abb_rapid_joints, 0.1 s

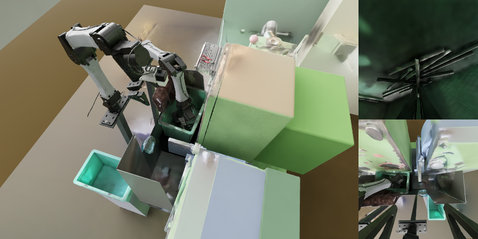R joints -14 77 99 -84 -5 -13, 276 -261 605, 47 -1 -88, -1 -100 1, 92. L joints -35 166 94 -30 5 5, 288 -3 31, -21 6 -98, -63 -77 9, 6. Camera 534 -695 1200, -17 50 -85, 95 31 -1
T_ROB_R: MoveAbsJ [-14.1,76.7,98.6,-83.8,-5.1,-12.8], vmax, fine, tool0;
T_ROB_R: g_MoveTo 92.0;
T_ROB_L: MoveAbsJ [-34.6,165.7,94.1,-29.6,4.6,5.0], vmax, fine, tool0;
T_ROB_L: g_MoveTo 5.8;

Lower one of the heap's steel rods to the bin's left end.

T_ROB_L: MoveAbsJ [-34.6,160.5,91.5,-31.4,4.2,5.0], vmax, fine, tool0;
T_ROB_L: g_MoveTo 0.0;
